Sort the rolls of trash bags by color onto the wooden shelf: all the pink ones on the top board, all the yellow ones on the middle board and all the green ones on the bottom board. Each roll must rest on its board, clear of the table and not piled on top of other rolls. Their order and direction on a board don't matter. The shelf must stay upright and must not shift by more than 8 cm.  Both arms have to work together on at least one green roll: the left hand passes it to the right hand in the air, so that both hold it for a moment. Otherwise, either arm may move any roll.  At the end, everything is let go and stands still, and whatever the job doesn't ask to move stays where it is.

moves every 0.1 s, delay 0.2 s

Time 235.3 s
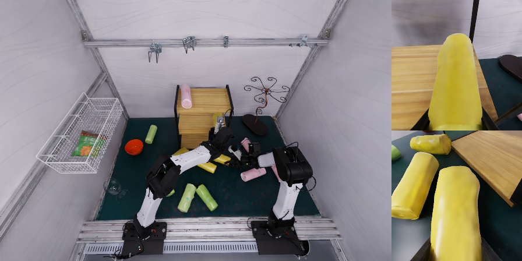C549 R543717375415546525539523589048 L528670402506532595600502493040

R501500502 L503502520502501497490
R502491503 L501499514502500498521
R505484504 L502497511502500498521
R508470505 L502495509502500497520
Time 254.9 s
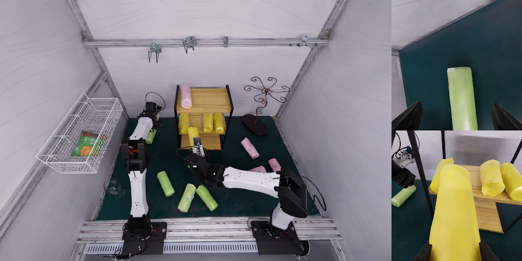C549 R498665365485530594599501515044 L424697434478579557589540479078

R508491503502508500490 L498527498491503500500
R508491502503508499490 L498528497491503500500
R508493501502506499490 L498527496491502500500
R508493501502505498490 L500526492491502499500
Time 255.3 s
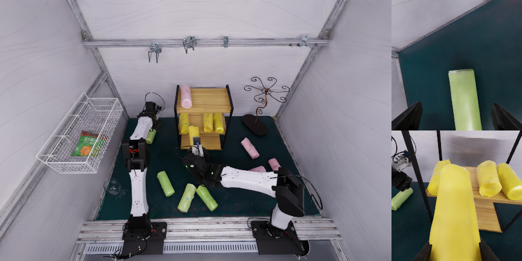C549 R498664366489530595599502511044 L423698436478580556588541476078

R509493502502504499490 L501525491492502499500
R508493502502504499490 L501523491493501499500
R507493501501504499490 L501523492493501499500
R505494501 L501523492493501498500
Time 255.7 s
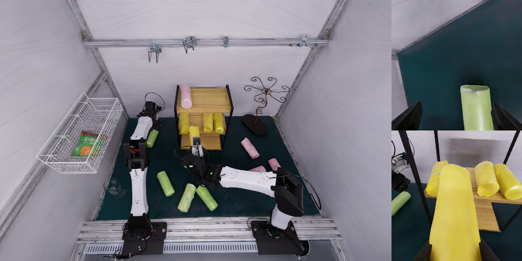C549 R498664366491529595600501509044 L422699436478580555588541475078

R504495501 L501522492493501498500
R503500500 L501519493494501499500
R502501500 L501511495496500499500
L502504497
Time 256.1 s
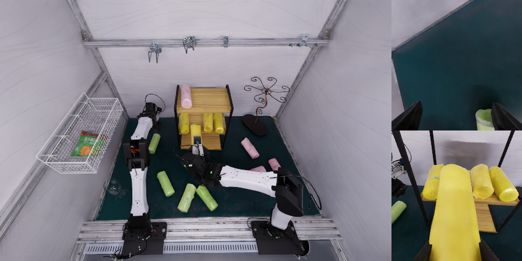C549 R499662366494528596600500506044 L422703435479583552588539473078

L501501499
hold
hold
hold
